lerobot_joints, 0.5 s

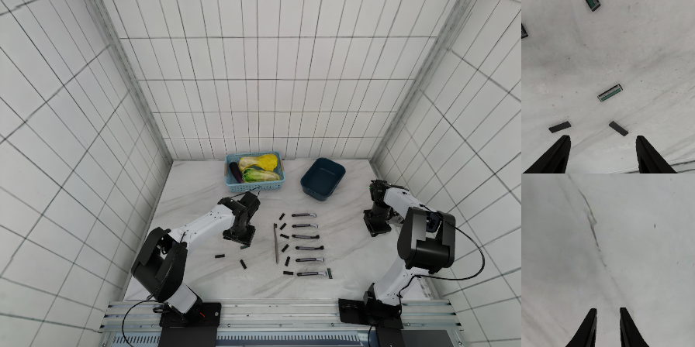R joints -7 103 69 -61 10 75, 280 -397 51, -13 -14 -98, -99 -4 14, 22. L joints -35 91 63 -58 -1 -17, 236 142 88, 7 -2 -100, -31 -95 0, 57. Camera -118 61 892, 65 0 -76, 0 -100 -1
{"right_j1.pos": -6.8, "right_j2.pos": 103.1, "right_j3.pos": 68.9, "right_j4.pos": -61.3, "right_j5.pos": 9.7, "right_j6.pos": 74.9, "right_grip.pos": 24, "left_j1.pos": -35.4, "left_j2.pos": 91.2, "left_j3.pos": 63.4, "left_j4.pos": -58.3, "left_j5.pos": -1.4, "left_j6.pos": -17.3, "left_grip.pos": 61}

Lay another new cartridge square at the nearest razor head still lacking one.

{"right_j1.pos": -6.8, "right_j2.pos": 103.1, "right_j3.pos": 68.9, "right_j4.pos": -61.3, "right_j5.pos": 9.7, "right_j6.pos": 74.9, "right_grip.pos": 23, "left_j1.pos": -27.2, "left_j2.pos": 78.2, "left_j3.pos": 48.2, "left_j4.pos": -53.9, "left_j5.pos": -2.1, "left_j6.pos": -25.2, "left_grip.pos": 61}
